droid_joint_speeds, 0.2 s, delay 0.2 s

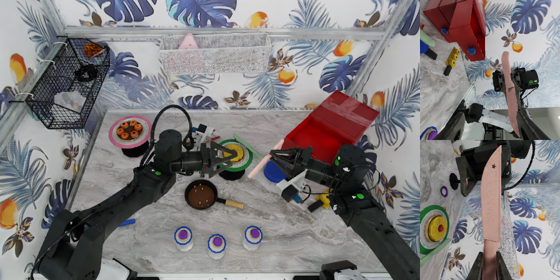R joints 10 57 42 8 -51 -94, 282 -127 306, 49 87 -8, 6 5 100, 15. L joints -28 82 53 21 53 -73, 286 -8 282, 13 -99 -9, -17 -12 98, 62. Camera -116 58 874, 62 -1 -78, -1 -100 1

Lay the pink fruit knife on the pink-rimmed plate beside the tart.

[0.00, 0.00, 0.00, 0.00, 0.01, 0.00, 1.00, -0.12, -0.09, -0.14, 0.18, -0.12, -0.28, 0.33]
